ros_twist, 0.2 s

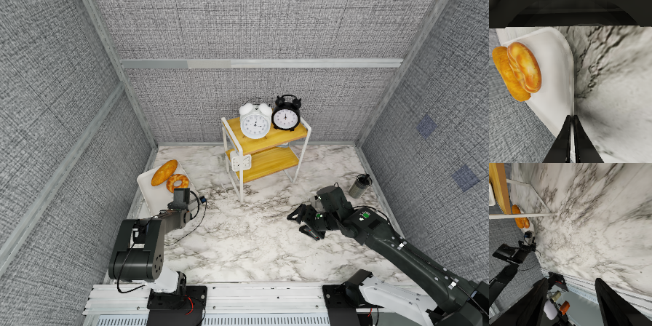R 199 -110 165, 28 58 -76, -35 -68 -65, 66. L 333 361 21, 54 34 -77, -64 -42 -64, 5. Camera -120 72 880, 64 0 -77, -1 -100 0

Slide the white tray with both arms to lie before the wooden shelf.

right_twist: {linear: {x: 0.000, y: 0.000, z: 0.000}, angular: {x: 0.00, y: 0.00, z: 0.00}}
right_gripper: {position: 0.066}
left_twist: {linear: {x: -0.001, y: 0.002, z: -0.002}, angular: {x: 0.00, y: 0.00, z: 0.00}}
left_gripper: {position: 0.000}
